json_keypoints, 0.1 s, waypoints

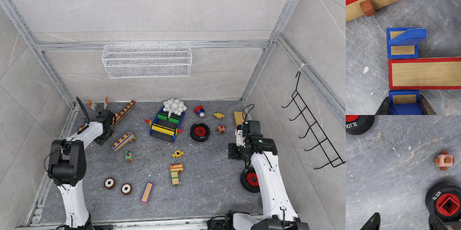R 267 -345 180, 33 -6 -94, -14 -99 1, 55. L 454 329 31, 24 38 -89, 84 -54 0, 31. Camera -67 -30 912, 61 -4 -79, -5 -100 2
{"right": {"points": [227.0, -338.7, 292.6, 272.4, -308.4, 179.4, 261.6, -382.3, 180.0]}, "left": {"points": [424.7, 283.5, 138.7, 475.2, 314.9, 31.4, 432.4, 342.6, 31.5]}}

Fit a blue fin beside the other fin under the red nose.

{"right": {"points": [227.4, -338.8, 292.3, 272.2, -308.2, 178.8, 261.7, -382.9, 179.6]}, "left": {"points": [422.4, 283.4, 135.0, 476.5, 310.1, 26.2, 421.6, 345.6, 27.3]}}
